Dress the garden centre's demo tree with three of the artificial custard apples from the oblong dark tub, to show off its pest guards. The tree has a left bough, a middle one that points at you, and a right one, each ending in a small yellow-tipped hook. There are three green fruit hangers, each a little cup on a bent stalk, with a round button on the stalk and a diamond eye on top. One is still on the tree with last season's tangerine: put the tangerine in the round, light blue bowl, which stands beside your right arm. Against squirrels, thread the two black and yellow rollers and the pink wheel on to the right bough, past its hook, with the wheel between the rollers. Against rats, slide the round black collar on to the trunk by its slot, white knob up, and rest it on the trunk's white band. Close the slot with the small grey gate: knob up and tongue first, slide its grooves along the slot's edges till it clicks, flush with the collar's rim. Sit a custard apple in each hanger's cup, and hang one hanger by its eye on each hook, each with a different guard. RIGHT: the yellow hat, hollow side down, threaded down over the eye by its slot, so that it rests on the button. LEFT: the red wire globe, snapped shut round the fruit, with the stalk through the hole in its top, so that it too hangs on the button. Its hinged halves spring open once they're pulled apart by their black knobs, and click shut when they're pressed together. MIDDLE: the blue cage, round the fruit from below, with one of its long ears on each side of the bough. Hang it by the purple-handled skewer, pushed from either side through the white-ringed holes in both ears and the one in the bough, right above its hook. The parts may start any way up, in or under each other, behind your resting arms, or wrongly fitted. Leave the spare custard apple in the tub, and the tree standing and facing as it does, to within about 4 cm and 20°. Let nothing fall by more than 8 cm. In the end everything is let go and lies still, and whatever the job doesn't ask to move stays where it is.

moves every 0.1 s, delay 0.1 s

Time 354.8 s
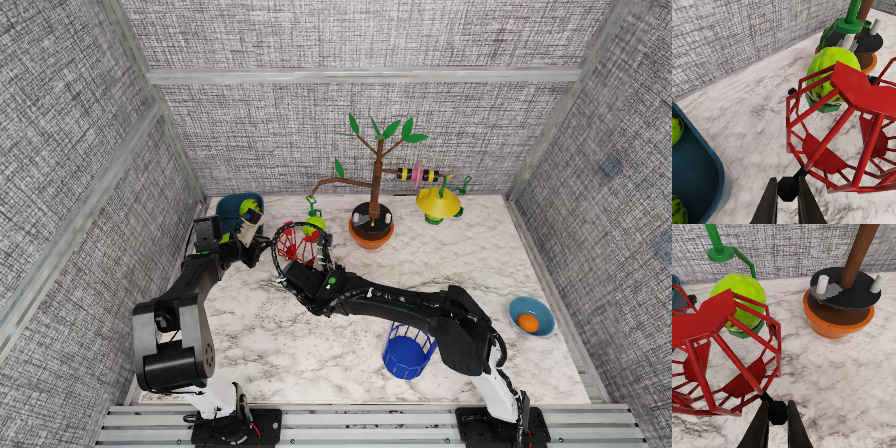C550 R493685373508551586600501490014 L451684391557549566576499435014

R511503528 L510503530
R507503520 L506504521
R506504518500496499490 L505505518500502500490
R504504517500493499490 L505505516500506500490
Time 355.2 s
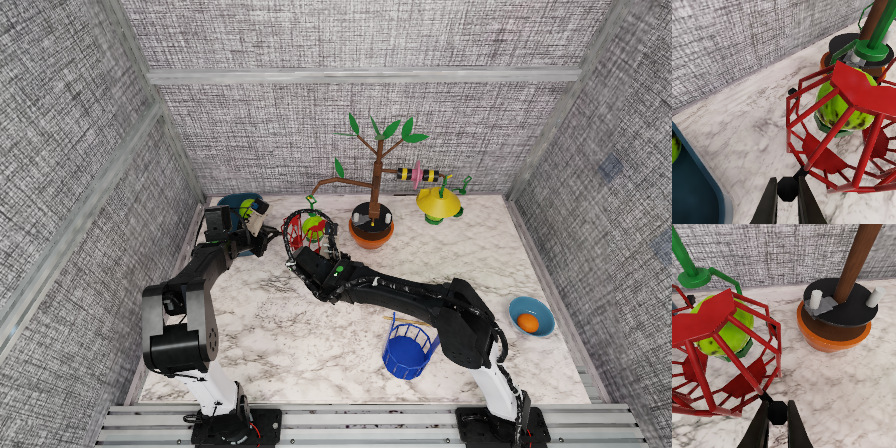C550 R497684380509550586599501490014 L455684399557548566576500435013

R505504517499491499490 L507505517499508500490
R505499512499492498490 L507503511499507498490
R504495508499491497490 L508500507499507498490
R503494506499491496490 L509500504499508497490
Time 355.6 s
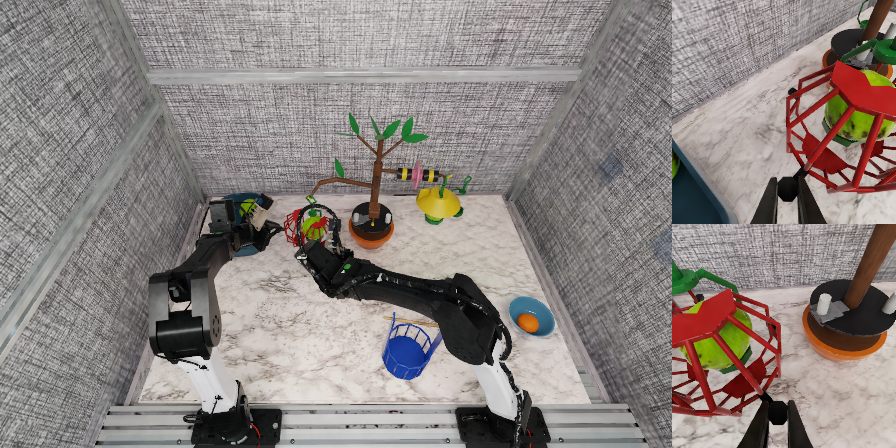C550 R497687385503550587600503495014 L456685403559550564572502431013

R503495507499490496490 L510501505499510497490
R504496507499489496490 L510503506499511497490
R503497507498489496490 L510503505498511497490
R503497505498490496490 L509503504498509497490
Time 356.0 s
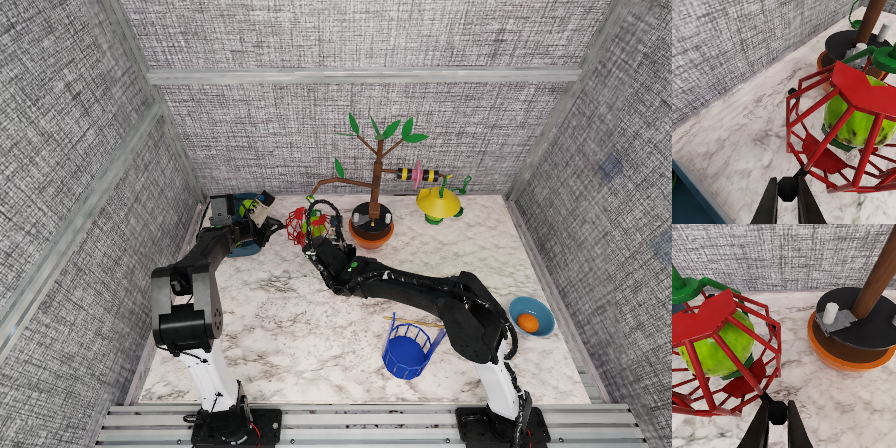C550 R498686388496549587600503503014 L458685406564550559567502426013

R502496502499493496490 L507502501499507497490
R502497499499495496490 L506503499499505497490
R502497498499496496490 L505503498499504497490
R502497498498496496490 L505503498499504497490
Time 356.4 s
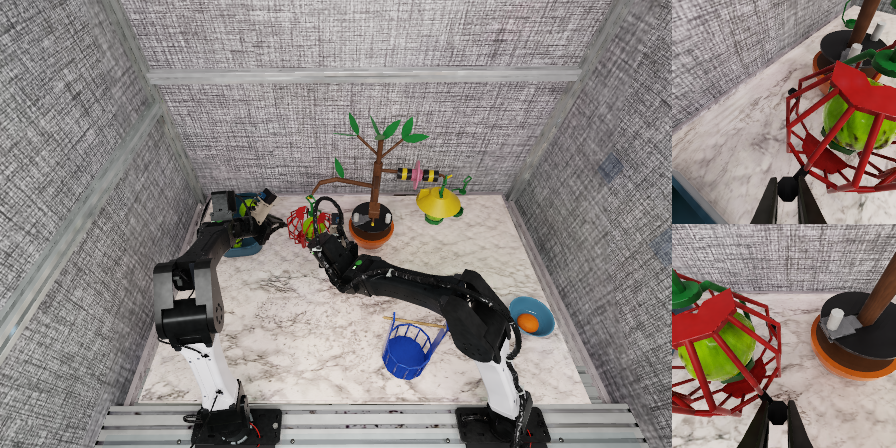C550 R498686390494549587600503506014 L458685407565550557565502424013

R502497498498496496490 L505503498499504497490
R502497497498497496490 L505503498499504497490
R502497497499497496490 L505502499499504497490
R503497498499497497490 L505502499499504497490
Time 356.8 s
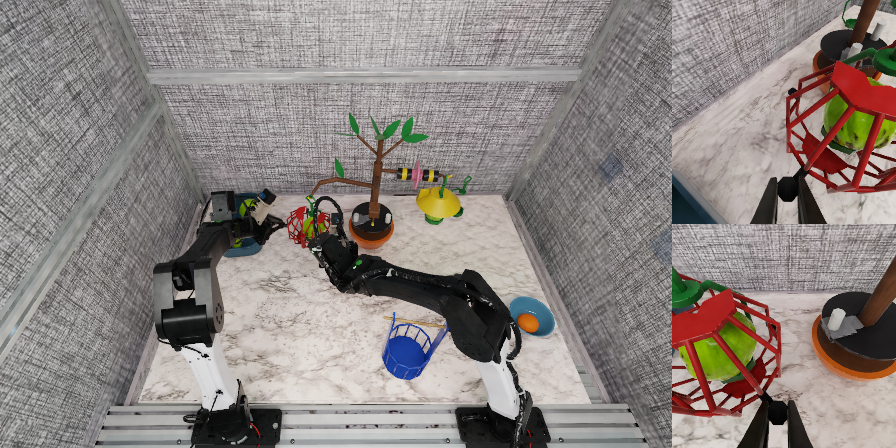C550 R498686390493549587600503506014 L458685407565550557565502424013

R502497498499497497490 L505502498499503497490
R502497497499497497490 L504502498499503497490
R502496498499497497490 L504502498499502497490
R503496498499497497490 L503502498499502497490
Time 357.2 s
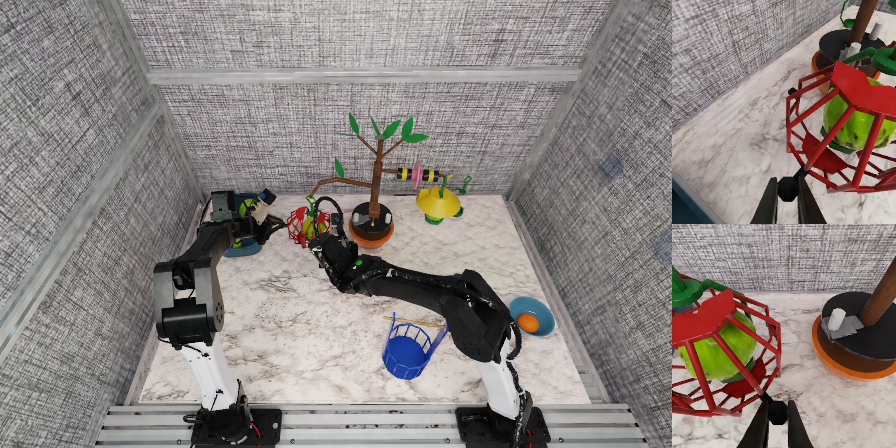C550 R498686390493549587600503507014 L458685407566550556564502423013

R502496498499497497490 L504502498499503497490
R502497498499497497490 L503502498499502497490
R502496497499497497490 L504502498499503497490
R502496497499497497490 L504502498499503497490
R502497497499497497490 L504502498499503497490
R502497498499497497490 L504502498499503497490
R502497498498498497490 L504502498499502497490
R502496498499498497490 L504501498499502497490
R502496498499498497490 L504500498
R502496498499498497490 L503500499
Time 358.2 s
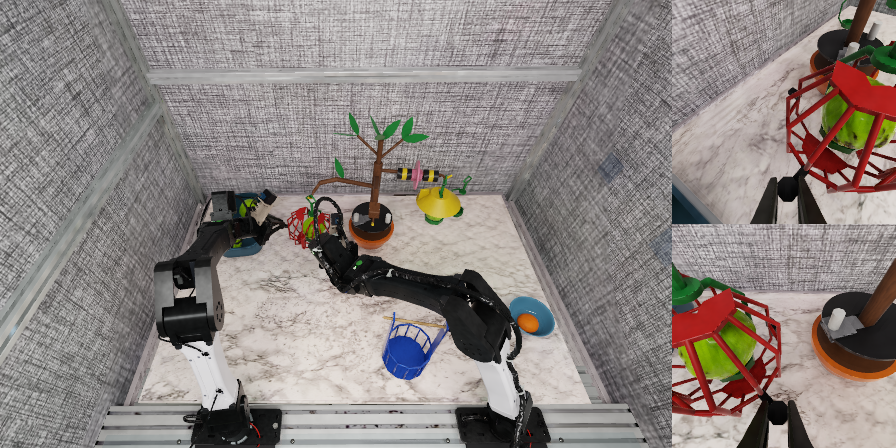C550 R498687390493549587600502507014 L458685407567550556564501423013

R502496498499498498490 L503500499
R502496498499498498490 L503500499
R502496498499498498490 L503500499
R503492500498496497490 L505497500499504498490
R504489502498493496490 L508495502498506497490
R505487505498491496490 L510493503498508497490
R505487506498490496490 L510493503498509497490
R503491506498489497490 L509496503498509498490
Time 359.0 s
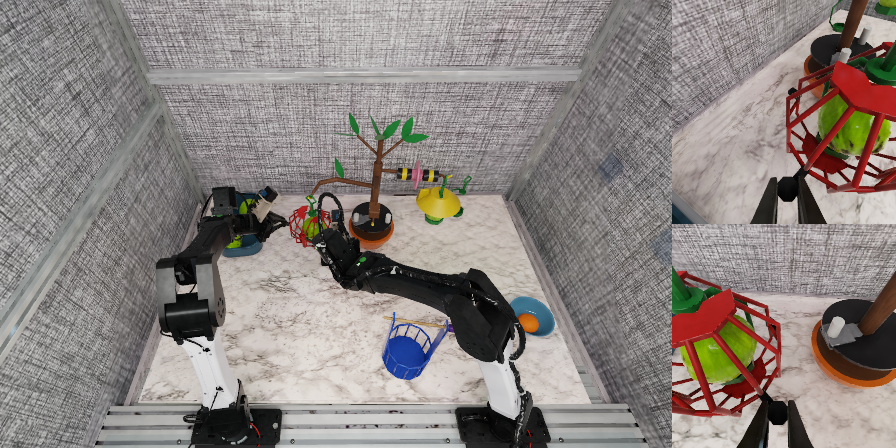C550 R499684391489550586599500512014 L461683408571549551558499419013

R501495506498488498490 L508499502498510499490
R500498506498487498490 L508502501498510499490
R499499503499490498490 L506502499499508499490
R499498500499493498490 L504501497499505499490
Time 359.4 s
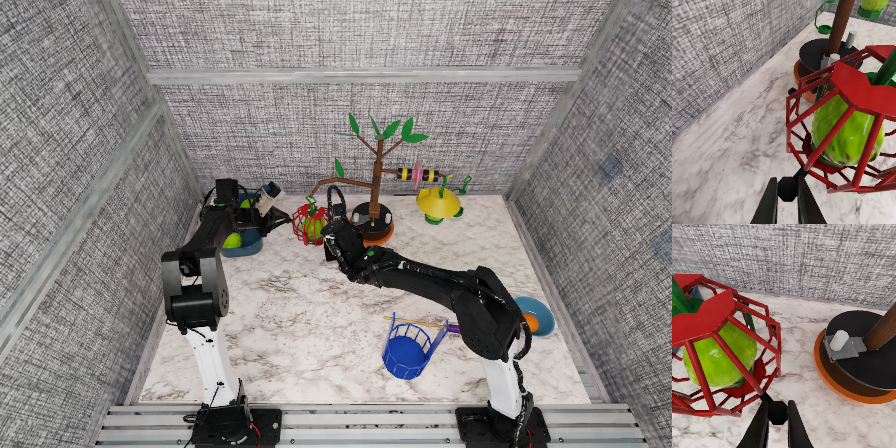C550 R500683394482551584598499521014 L463683410576549543550498414013

R499498498499495498490 L503501496
R500498498499496498490 L502500497
R501498498500497498490 L502500498
R501498499500497499490 L501500498
